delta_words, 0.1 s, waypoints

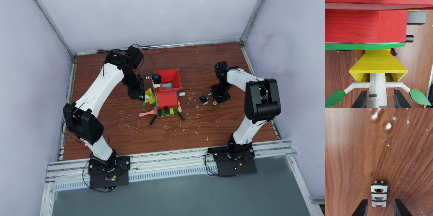R 284 902 513, 0 100 0, -36 0 93, 30. L -108 727 445, 26 97 0, 15 -4 -99, 30. Camera 936, -2 89 46, 100 2 0

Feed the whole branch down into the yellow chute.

R left 3 down 13 near 2 tipaway 0 close 1 L left 2 away 2 tipaway 2 tipright 2 close 1
